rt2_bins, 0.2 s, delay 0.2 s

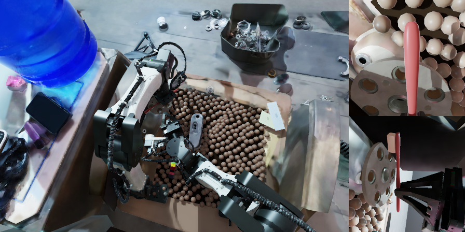R 278 147 121, 80 54 -25, 20 14 97, 52. L 373 188 86, 5 9 -100, -64 -76 -10, 10. Camera 87 17 776, 30 15 -94, 19 -98 -10

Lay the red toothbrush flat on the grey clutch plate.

0 128 128 128 128 128 128 112 128 128 124 128 128 128 255
